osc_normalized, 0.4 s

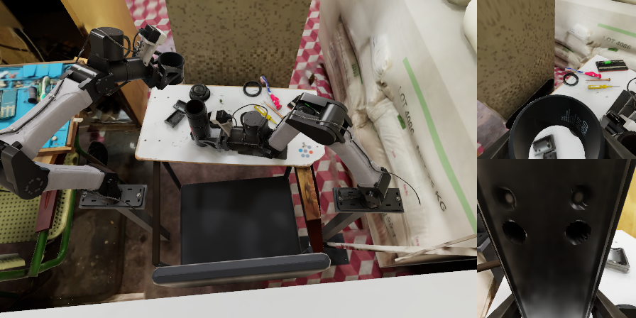R 213 119 55, 14 99 -8, 99 -14 -1, 64. L 308 199 269, 58 -67 -47, -76 -65 0, 73. Camera -289 -25 908, 43 3 -90, 2 -100 -2

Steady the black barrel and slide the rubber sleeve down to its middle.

[0.005, 0.005, 0.012, 0.009, -0.004, -0.008, 0.51, -0.182, -0.220, 0.033, 0.036, 0.038, -0.065, 0.29]
